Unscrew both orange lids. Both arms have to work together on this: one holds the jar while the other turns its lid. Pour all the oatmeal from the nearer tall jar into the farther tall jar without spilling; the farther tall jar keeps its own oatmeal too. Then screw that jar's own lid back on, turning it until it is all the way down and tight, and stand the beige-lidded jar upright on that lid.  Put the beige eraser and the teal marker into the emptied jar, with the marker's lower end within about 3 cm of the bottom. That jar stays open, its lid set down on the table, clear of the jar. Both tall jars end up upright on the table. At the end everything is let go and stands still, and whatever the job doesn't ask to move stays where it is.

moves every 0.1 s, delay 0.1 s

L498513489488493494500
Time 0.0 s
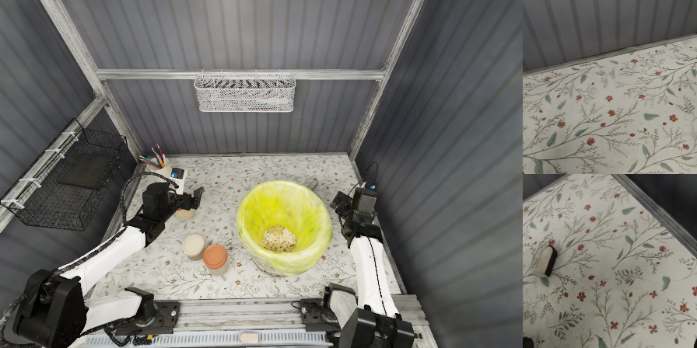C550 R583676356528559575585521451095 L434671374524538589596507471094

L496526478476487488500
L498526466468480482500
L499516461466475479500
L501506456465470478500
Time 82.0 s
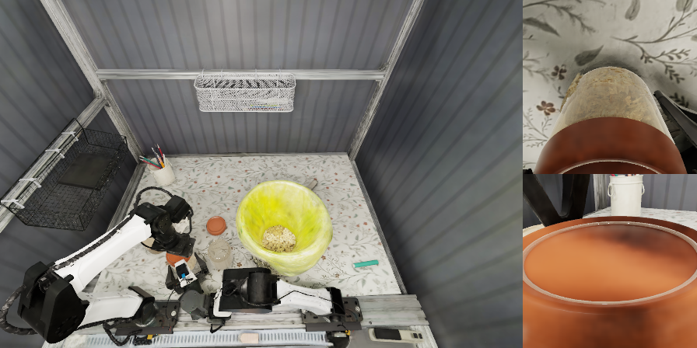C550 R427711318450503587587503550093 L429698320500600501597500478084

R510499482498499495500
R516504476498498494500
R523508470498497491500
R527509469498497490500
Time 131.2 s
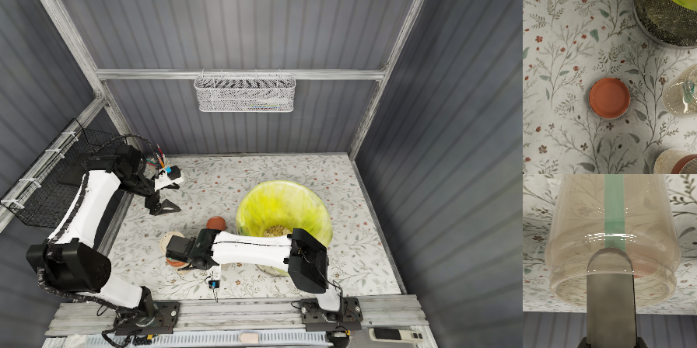C550 R463689325498583556400502494025 L431661351562577516526499403094

R499516494494498500490
R500517494494498499490
R501518494494498499490
R500517494494498499490
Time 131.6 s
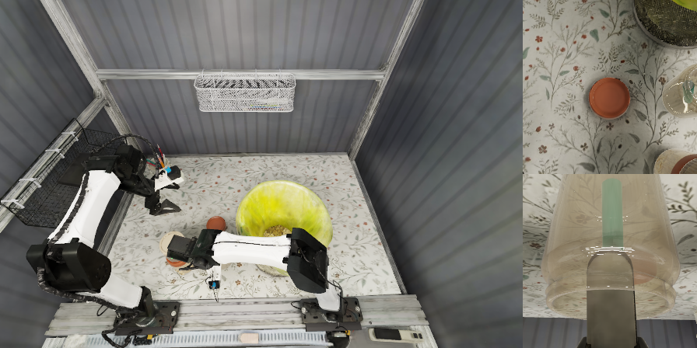C550 R463691324497584554400501493025 L431661351562577516526499403094

R500518494494498499490
R500518494494498499490
R500519494494498499490
R501519494494498499490
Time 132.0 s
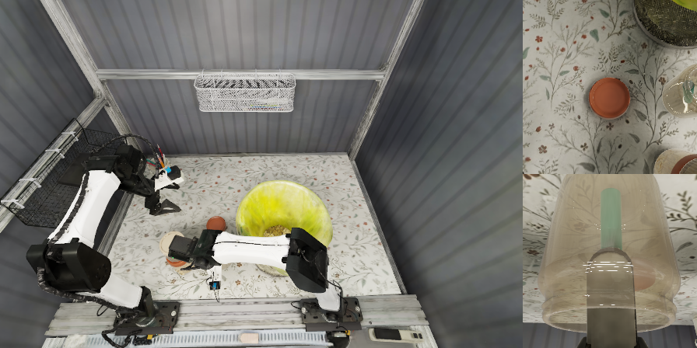C550 R463693324496585552400501492025 L431661351562577516526499403094

R501519494493498499490
R500519494493498499490
R500518494494498499490
R500516494494499499490
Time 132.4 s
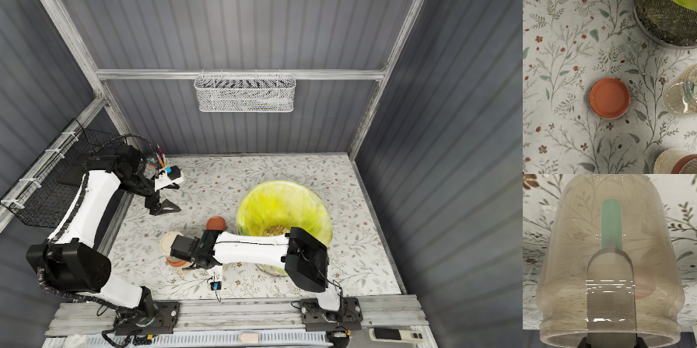C550 R463695324496586550400500491025 L431661351562577516526499403094

R501515494495499498490
R501513494495499498490
R501513494496499498490
R501513494496499498490
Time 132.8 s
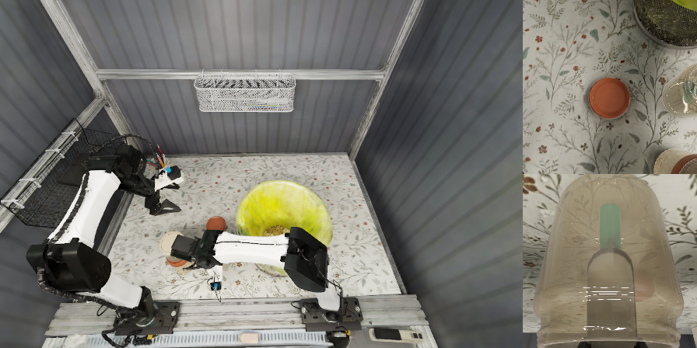C550 R463696324495587549400500490025 L431661351562577516526499403094

R501513495496499498490
R501512495496499498490
R501511496497499498490
R501509498
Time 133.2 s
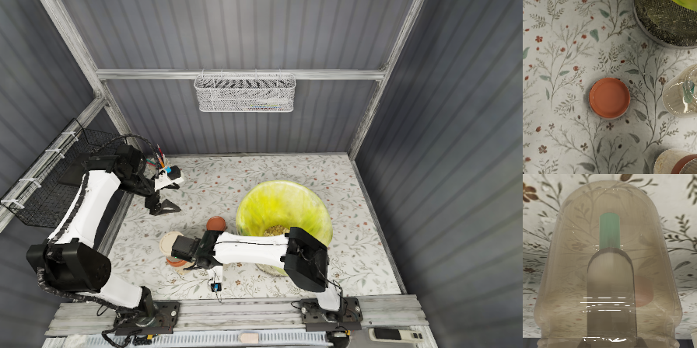C550 R463697323495588547401500490025 L431661351562577516526499403094

R501507499
R501505500
R500503501
hold
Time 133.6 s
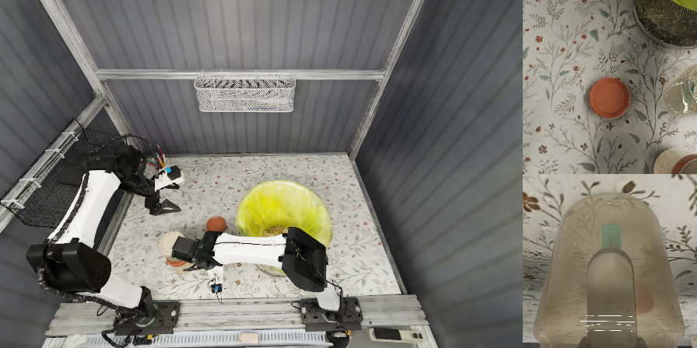C550 R463699322496589546401501489025 L431661351562577516526499403094

hold
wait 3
R500500500500500500514
R500500500500501500506
hold
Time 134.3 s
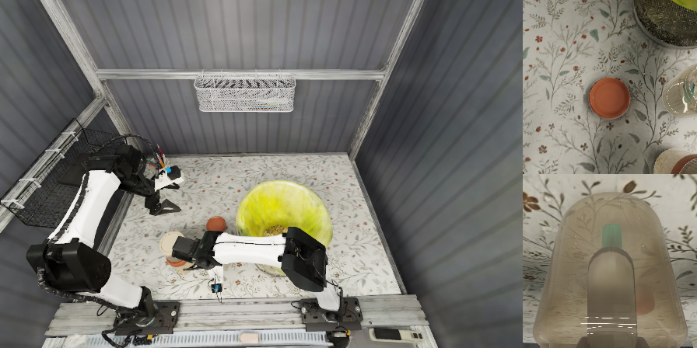C550 R463699323496589546401501489030 L431661351562577516526499403094

hold
hold
hold
hold
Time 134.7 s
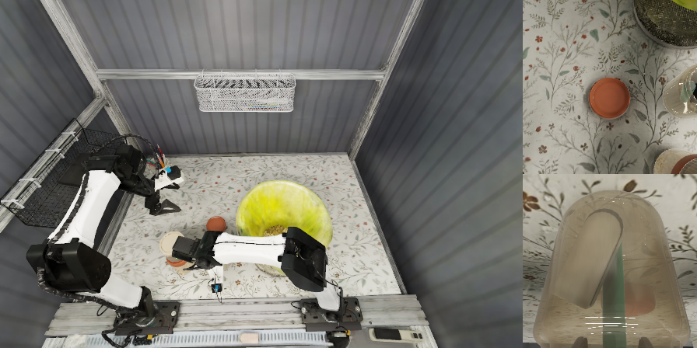C550 R463699323496589546401501489031 L431661351562577516526499403094

R504490499500501499500
R508481498499501497500
R508471495499501497500
R508464492
R506460486
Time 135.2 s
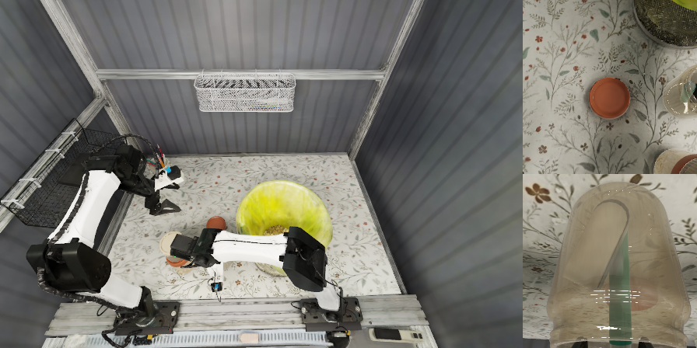C550 R464695323499589545401503490031 L431661351562577516526499403094

R506456481500500500500
R502458479501500502500
R502463481501500503500
R505473489
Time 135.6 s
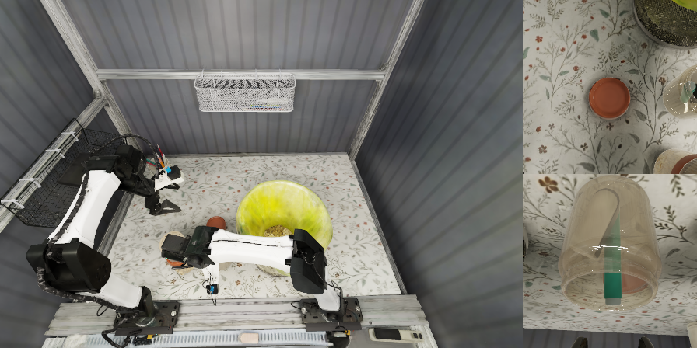C550 R463685318498589545401503490031 L431661351562577516526499403094

R506480496
R506485499
R504486499502500502500
R502486500502500503500
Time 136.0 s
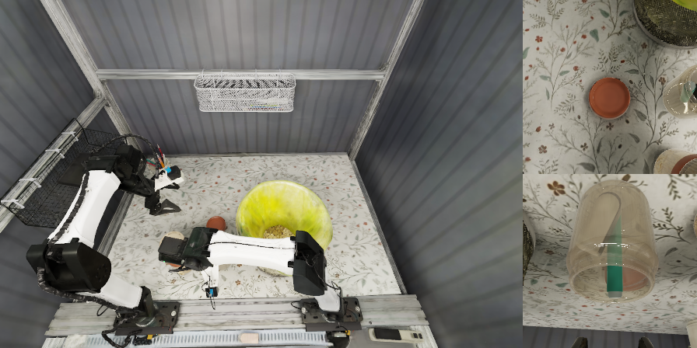C550 R463683316499590544401504490031 L431661351562577516526499403094

R502486500502500503500
R501486500502500504500
R501487500502500503500
R500490500
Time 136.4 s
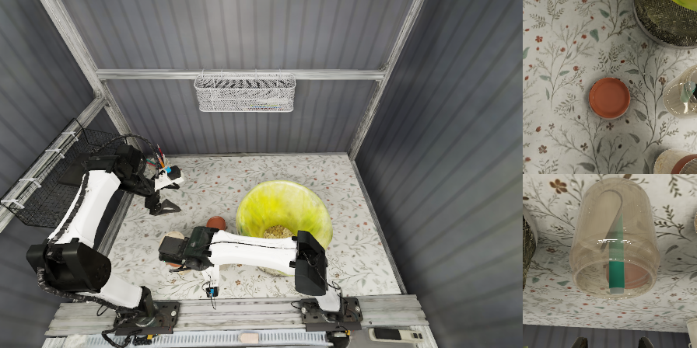C550 R464681316498589545401503490031 L431661351562577516526499403094

R500496500
hold
R500503500
R500503500
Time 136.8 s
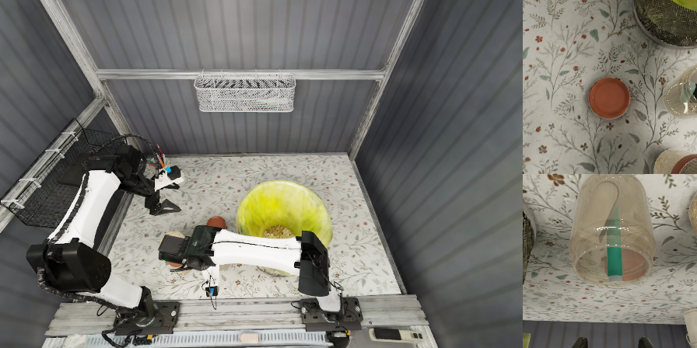C550 R464678316496589546400501490031 L431661351562577516526499403094

R500503500
R500503500
R500503500
R500503500
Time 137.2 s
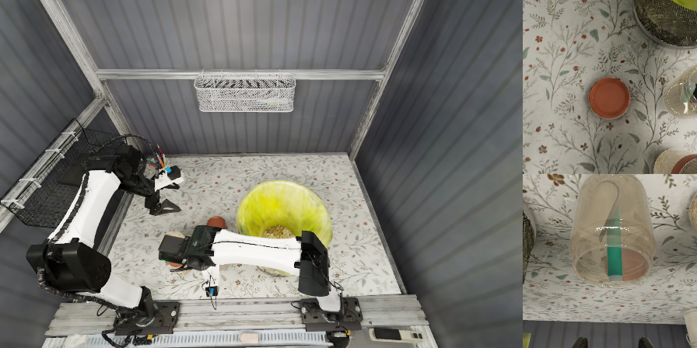C550 R464678316496589546400501490031 L431661351562577516526499403094

R500502500
R500503500
R500503500
R500502500
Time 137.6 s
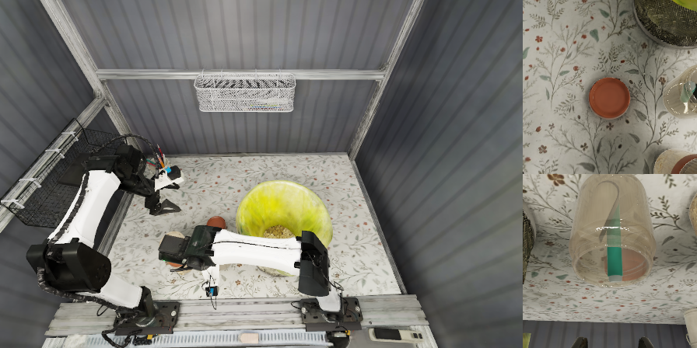C550 R464678316496589546400501490031 L431661351562577516526499403094

R500502500
R500502500
R500502500
R500502500
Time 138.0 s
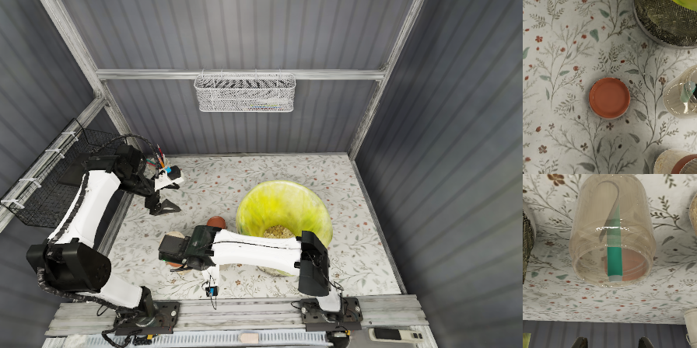C550 R464678316496589546400501490031 L431661351562577516526499403094

R500502500
R500502500
done
